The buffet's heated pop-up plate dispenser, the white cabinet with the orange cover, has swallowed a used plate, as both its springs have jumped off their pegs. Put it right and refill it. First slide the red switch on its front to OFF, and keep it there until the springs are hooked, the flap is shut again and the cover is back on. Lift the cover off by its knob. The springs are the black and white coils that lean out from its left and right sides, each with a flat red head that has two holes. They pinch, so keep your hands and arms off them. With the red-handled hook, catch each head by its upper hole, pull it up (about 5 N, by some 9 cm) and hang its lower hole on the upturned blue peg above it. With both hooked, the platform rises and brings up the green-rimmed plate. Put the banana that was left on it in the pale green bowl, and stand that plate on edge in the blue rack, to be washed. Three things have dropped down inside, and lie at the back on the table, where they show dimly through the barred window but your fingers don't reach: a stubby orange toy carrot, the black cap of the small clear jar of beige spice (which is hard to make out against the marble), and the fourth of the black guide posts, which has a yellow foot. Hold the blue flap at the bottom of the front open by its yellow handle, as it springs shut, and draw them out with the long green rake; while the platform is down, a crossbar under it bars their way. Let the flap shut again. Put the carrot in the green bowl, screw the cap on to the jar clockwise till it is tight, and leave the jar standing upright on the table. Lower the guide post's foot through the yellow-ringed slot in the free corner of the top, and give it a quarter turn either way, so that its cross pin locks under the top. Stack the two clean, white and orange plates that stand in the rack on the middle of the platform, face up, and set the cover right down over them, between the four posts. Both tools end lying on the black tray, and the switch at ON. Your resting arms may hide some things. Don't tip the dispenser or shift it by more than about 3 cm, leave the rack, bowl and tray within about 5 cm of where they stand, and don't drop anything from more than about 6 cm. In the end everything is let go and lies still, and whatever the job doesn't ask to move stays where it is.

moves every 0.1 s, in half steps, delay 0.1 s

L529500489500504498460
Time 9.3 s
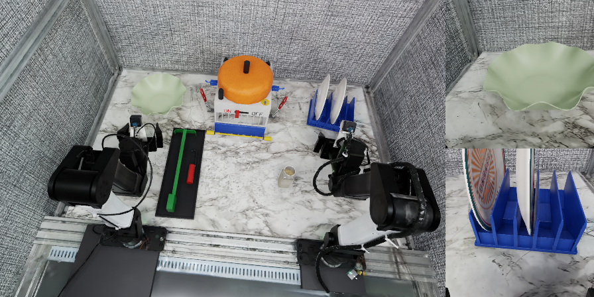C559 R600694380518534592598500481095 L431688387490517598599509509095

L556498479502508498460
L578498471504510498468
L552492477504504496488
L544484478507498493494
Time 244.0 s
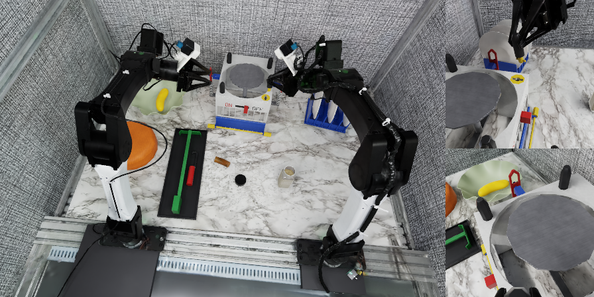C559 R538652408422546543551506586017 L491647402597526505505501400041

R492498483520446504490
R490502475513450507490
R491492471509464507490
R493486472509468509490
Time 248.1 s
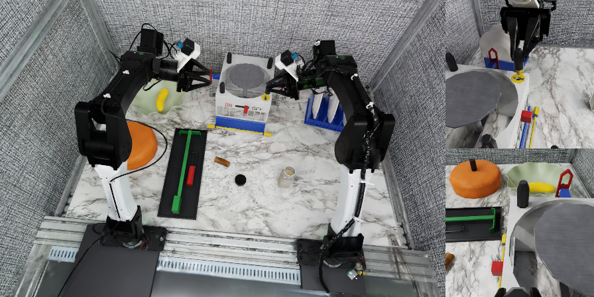C559 R537660406409539514514499599017 L491648402596526505505501400041

R507528507
R507530505
R507530505
R507532505
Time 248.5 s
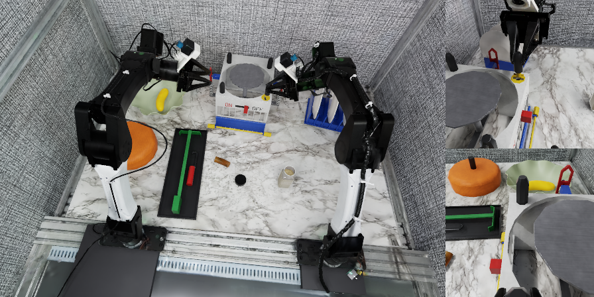C559 R537663406409539513514500599017 L491648402596526505505501400041

R507528505
R507528505
R507528505496504498490
R507526505494504499490
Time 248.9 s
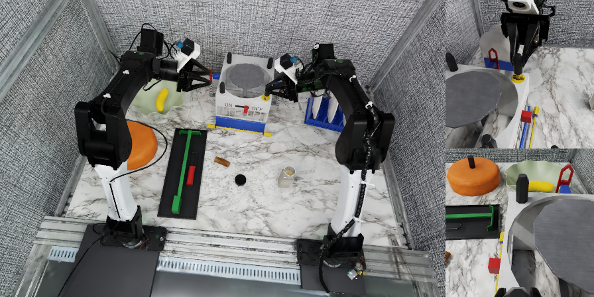C559 R537663406409539514514498599017 L491648402596526505505501400041

R507526505494504497490
R509524505492504497490
R509524505492504497490
R506524503492504497490
R506524503494504497490
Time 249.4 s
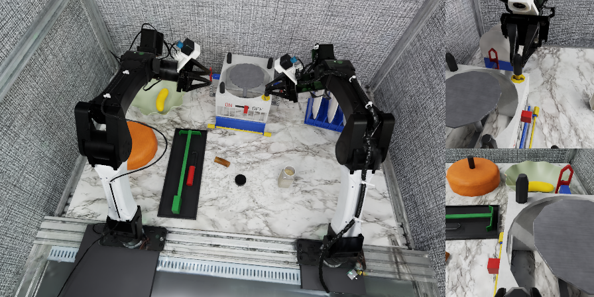C559 R537663406409538514514498599017 L491648402596526505505501400041

R506524503494504497490
R506522503494504497490
R506516503496504496490
R506512501
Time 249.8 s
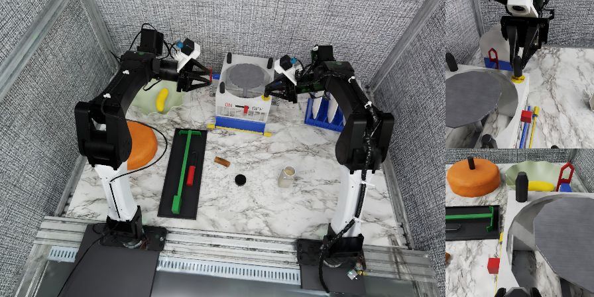C559 R536664406408538514515499599017 L491648402596526505505501400041

R506512501
R506508501
R506504501
R506504501
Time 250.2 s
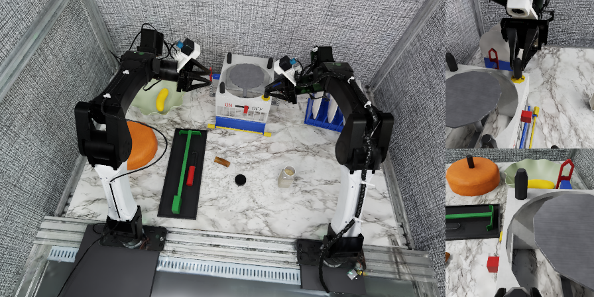C559 R536666406409538514515500599018 L491648402596526505505501400041

R506504501
R506502503
R506502503
R504502502
R504502502
R504502502
R504502502
R504502502
R504502502
R504500502
R504500502
R504506502
R504514502
R504512502
R504514502
R504514502
R504514502
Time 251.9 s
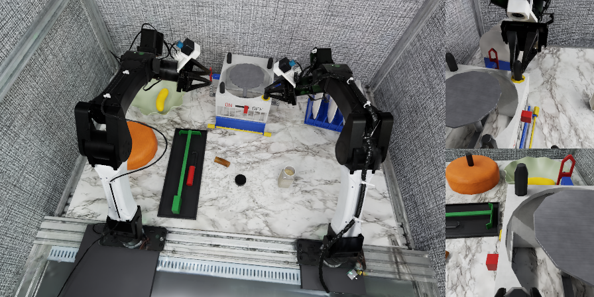C559 R536667406409538514515499599018 L491648402596526505505501400041

R502514504
R502514504
R504514504
R504514502
R504514502
R504514502
R504514502
R502514502
R502514502
R504514502
R502514502
R504514502
R502514502
R502514502 L503520484501506514506
R502514502 L503540468505512528506
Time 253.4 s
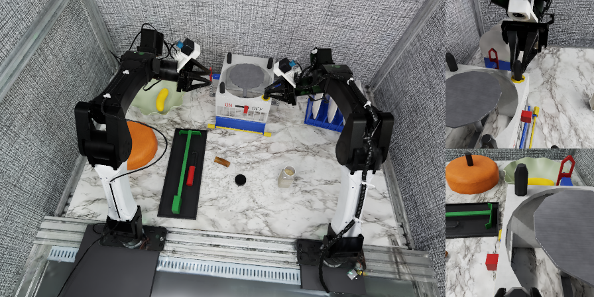C559 R537667406409538515515499599018 L490648401596527505505500400044

R504514502 L506554455510516539500
R502514502 L507562445512520545500
R502514502 L506564437512522547500
R502514502 L503564440513524549500
